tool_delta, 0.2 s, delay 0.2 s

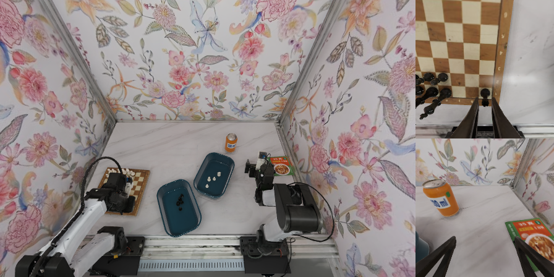R 267 793 490, 10 34 94, 100 -3 -9, 95. L -359 837 273, 0 98 19, 100 1 -2, 22. Camera 882, 1 77 63, 100 -1 0

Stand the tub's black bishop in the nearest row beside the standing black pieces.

R500500500500500500500 L519502469499525500501
